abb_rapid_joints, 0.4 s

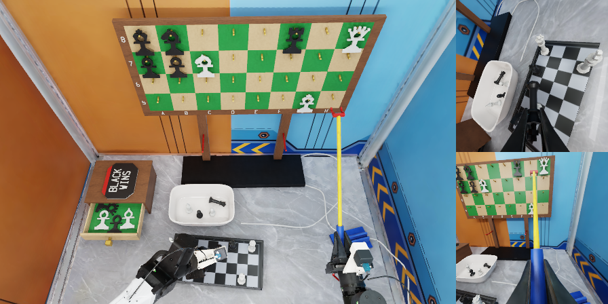R joints -7 34 27 13 -10 2, 292 -304 324, 99 7 9, 7 -100 -2, 18. L joints -37 80 52 -18 5 41, 299 61 137, 49 -47 -74, -87 -27 -40, 19. Camera 4 -18 1129, 57 1 -82, 1 -100 -1
T_ROB_R: MoveAbsJ [-6.8,34.3,27.1,12.9,-10.0,2.3], vmax, fine, tool0;
T_ROB_R: g_MoveTo 18.0;
T_ROB_L: MoveAbsJ [-37.3,80.4,52.0,-18.0,4.8,41.4], vmax, fine, tool0;
T_ROB_L: g_MoveTo 18.6;

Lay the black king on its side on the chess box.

T_ROB_R: g_MoveTo 0.0;
T_ROB_L: MoveAbsJ [-38.9,82.9,37.9,17.1,14.1,21.7], vmax, fine, tool0;
T_ROB_L: g_MoveTo 14.8;
